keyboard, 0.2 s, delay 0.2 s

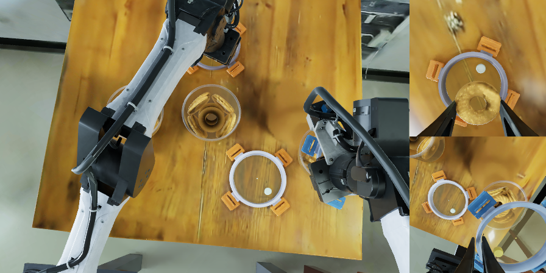R 210 639 91, -7 98 20, 94 0 35, 8. L 26 737 374, 15 95 28, 89 0 -46, 58. Camera 782, 1 97 23, 100 -1 0

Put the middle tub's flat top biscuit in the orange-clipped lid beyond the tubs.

R> x8 L> x4
